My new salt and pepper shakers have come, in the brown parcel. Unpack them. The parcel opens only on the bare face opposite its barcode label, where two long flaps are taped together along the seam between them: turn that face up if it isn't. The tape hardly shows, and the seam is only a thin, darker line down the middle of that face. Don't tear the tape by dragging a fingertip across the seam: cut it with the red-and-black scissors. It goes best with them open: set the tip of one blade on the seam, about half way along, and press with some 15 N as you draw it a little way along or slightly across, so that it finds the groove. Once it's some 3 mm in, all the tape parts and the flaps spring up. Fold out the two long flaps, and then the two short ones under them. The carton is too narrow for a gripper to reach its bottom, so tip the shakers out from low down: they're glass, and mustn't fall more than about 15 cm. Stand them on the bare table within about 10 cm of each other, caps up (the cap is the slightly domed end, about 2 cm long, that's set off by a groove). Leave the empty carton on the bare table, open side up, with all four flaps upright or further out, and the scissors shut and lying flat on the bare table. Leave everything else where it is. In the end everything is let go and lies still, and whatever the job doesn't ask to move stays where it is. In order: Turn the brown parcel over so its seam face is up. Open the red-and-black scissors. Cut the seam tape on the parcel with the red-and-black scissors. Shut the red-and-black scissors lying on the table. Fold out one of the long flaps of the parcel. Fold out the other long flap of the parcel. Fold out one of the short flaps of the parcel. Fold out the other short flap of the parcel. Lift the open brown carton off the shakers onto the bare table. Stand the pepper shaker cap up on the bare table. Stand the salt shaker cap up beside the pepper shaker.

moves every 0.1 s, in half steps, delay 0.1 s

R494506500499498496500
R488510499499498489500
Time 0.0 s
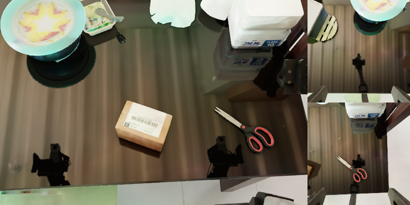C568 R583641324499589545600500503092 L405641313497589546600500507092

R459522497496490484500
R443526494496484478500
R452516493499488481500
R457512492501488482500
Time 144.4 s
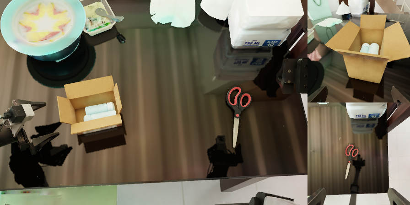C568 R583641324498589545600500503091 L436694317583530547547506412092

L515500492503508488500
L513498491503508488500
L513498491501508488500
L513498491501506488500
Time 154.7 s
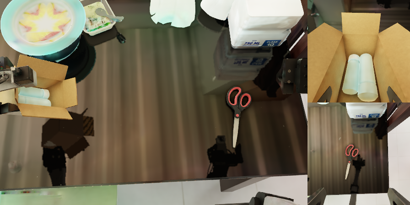C568 R583641324498589545600500503091 L421667325537591520513516402080

L410486516491516547490
L408496516490516549490
L408518516488518551490
L408532516486518550490
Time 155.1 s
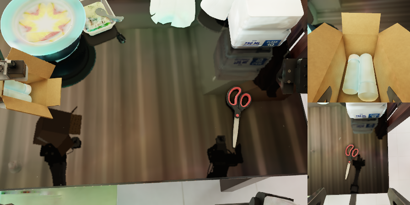C568 R583641324498589545600500503091 L412665328521597514503513401080

L424528512489514539490
L431530510490512535490
L437528509494512529490
L439530510496510530490
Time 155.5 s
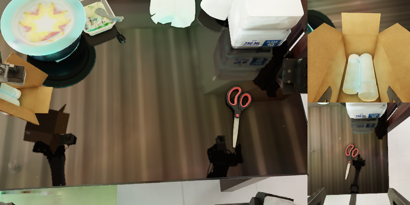C568 R583641324498589545600500503091 L407670328510599506495506400080

L441534510494508527490
L442536513497508526490
L448530516497506524490
L450528515500504523490
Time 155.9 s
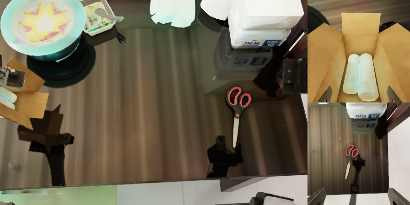C568 R583641324498589545600500503091 L404674328505600502491502400080

L452526516500504521490
L453528514498504520490
L453528512498504520490
L453526512498504520490
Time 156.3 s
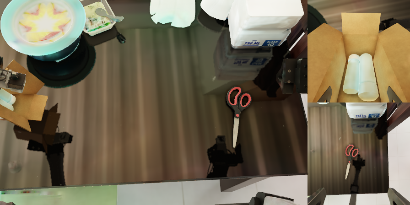C568 R583641324498589545600500503091 L403676328503600501489501401080

L456522510499502518490
L457516513499502518490
L457514511500502516490
L457512511501502517490
